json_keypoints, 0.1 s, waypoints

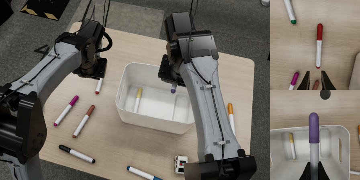R 431 -60 202, 28 0 -96, -1 -100 0, 13. L 440 218 94, 25 7 -97, 13 -99 -4, 22. Camera 61 -35 807, 44 12 -89, 27 -96 0
{"right": {"points": [398.1, -59.8, 316.9, 431.7, -43.1, 201.7, 431.2, -76.4, 201.5]}, "left": {"points": [409.3, 209.7, 209.4, 442.2, 197.2, 92.8, 436.9, 238.8, 94.4]}}

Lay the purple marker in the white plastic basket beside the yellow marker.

{"right": {"points": [341.8, 1.4, 322.0, 374.1, 14.6, 206.7, 375.4, -5.4, 206.5]}, "left": {"points": [407.9, 205.6, 193.7, 439.4, 189.0, 77.2, 435.4, 229.9, 77.6]}}
